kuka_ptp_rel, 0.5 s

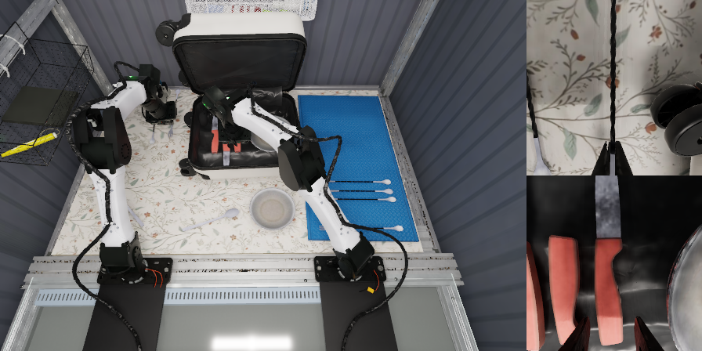R joints 43 144 135 -69 13 41, 422 28 67, 32 -3 -95, 0 -100 3, 39. L joints -1 132 110 -50 6 -5, 520 277 51, 31 -11 -94, 3 -99 12, 6. Camera -179 -47 827, 52 -1 -86, -1 -100 1

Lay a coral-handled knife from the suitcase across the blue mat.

R: PTP_REL {A1 -0.06, A2 0.39, A3 -1.99, A4 2.04, A5 -0.03, A6 -0.09}
R: GRIP(39.2)
L: GRIP(0.0)
